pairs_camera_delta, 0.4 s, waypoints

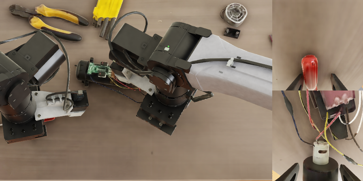R 62 28 867, 3 31 95, 51 -82 25, 75. L -197 61 882, -1 34 94, 20 92 -33, 48. Camera 869, -2 -30 -95

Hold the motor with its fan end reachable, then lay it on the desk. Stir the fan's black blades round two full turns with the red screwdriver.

R: position x=-2 y=-1 z=+4 rotation rx=+0.3 ry=-0.4 rz=+0.2 grip=-1 | L: position x=+4 y=-7 z=+3 rotation rx=+1.6 ry=+1.1 rz=-0.2 grip=-1
